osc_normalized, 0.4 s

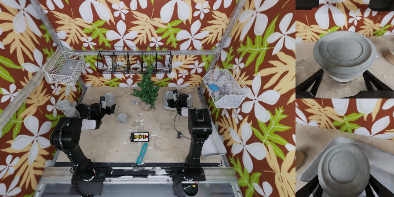R 542 -266 72, 82 23 -52, 27 -96 -1, 76. L 476 254 104, 92 -19 -35, -20 -98 0, 90. Camera -119 -57 906, 63 0 -78, -1 -100 0

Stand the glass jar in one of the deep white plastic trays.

[0.072, 0.006, -0.053, 0.000, 0.000, 0.000, -0.31, 0.046, -0.011, -0.022, 0.001, -0.001, -0.003, -1.00]
